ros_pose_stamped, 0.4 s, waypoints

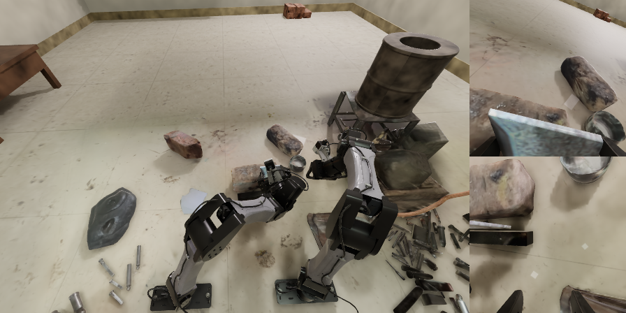R 358 -301 181, 33 27 -91, 9 -96 -26, 42. L 400 -142 165, 97 6 -24, 13 -94 31, 83. Camera -87 16 826, 66 -1 -75, -4 -100 -2
right_pose: {position: {x: 0.3577, y: -0.3007, z: 0.1811}, orientation: {x: -0.976, y: -0.021, z: -0.170, w: 0.136}}
right_gripper: {position: 0.0417}
left_pose: {position: {x: 0.4001, y: -0.1416, z: 0.1654}, orientation: {x: 0.774, y: 0.152, z: 0.609, w: 0.083}}
left_gripper: {position: 0.0833}

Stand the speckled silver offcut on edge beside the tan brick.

right_pose: {position: {x: 0.3584, y: -0.3002, z: 0.1810}, orientation: {x: -0.976, y: -0.023, z: -0.170, w: 0.132}}
right_gripper: {position: 0.0415}
left_pose: {position: {x: 0.4001, y: -0.1416, z: 0.1154}, orientation: {x: 0.766, y: 0.142, z: 0.623, w: 0.073}}
left_gripper: {position: 0.0422}
